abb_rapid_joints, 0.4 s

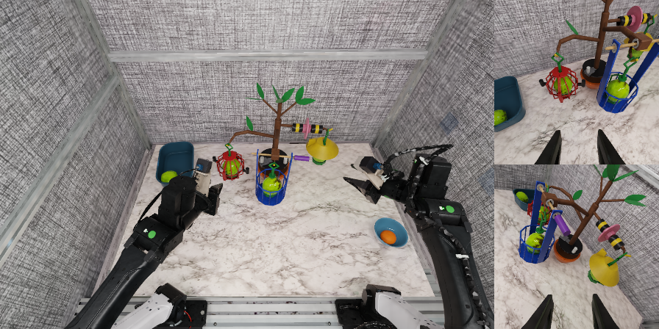R joints -7 58 67 -40 -43 -50, 296 -227 343, 71 59 -37, 70 -57 43, 39. L joints -29 51 58 -32 -6 -3, 276 169 319, 84 -35 -41, -38 -92 -1, 34. Camera -123 70 887, 64 0 -77, 0 -100 -1
T_ROB_R: MoveAbsJ [-7.4,58.4,67.4,-39.5,-43.0,-49.5], vmax, fine, tool0;
T_ROB_R: g_MoveTo 39.2;
T_ROB_L: MoveAbsJ [-28.9,50.6,58.4,-32.1,-6.2,-2.6], vmax, fine, tool0;
T_ROB_L: g_MoveTo 33.8;

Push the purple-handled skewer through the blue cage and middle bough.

Stop;
